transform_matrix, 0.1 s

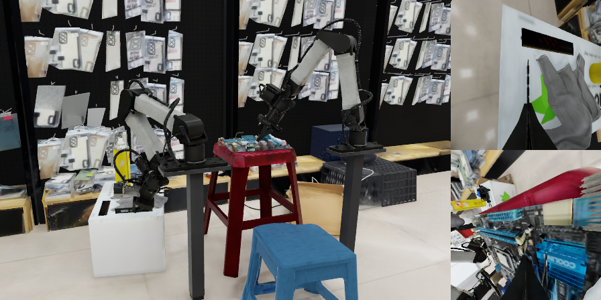R 273 -49 465, 18 51 -84, -27 -79 -54, 0. L 242 466 246, 46 41 -79, 89 -19 42, 2. Camera -1019 617 784, 90 -36 -25, -37 -93 1
right matrix: 0.945 -0.274 0.179 0.273 -0.328 -0.793 0.514 -0.049 0.001 -0.544 -0.839 0.465; gripper: 0.000
left matrix: -0.019 0.888 0.460 0.242 0.894 -0.191 0.406 0.466 0.448 0.419 -0.790 0.246; gripper: 0.002

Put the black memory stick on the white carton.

right matrix: 0.942 -0.290 0.166 0.269 -0.334 -0.804 0.492 -0.053 -0.009 -0.520 -0.854 0.445
left matrix: -0.019 0.885 0.465 0.248 0.893 -0.194 0.405 0.466 0.449 0.423 -0.787 0.247; gripper: 0.000
